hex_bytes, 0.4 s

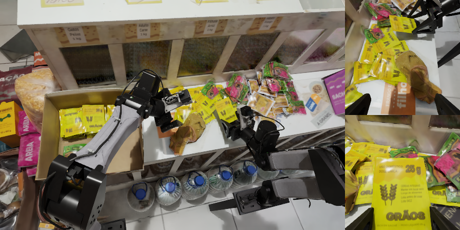R 330 754 384, -40 40 82, 90 -1 45, 75. L 86 649 343, 70 66 25, 27 7 -96, 91. Camera 815, 10 89 45, 99 -11 0

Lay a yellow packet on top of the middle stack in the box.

7F37DB7F48477DB7E03BF7FB8048007FC7FB7FC005
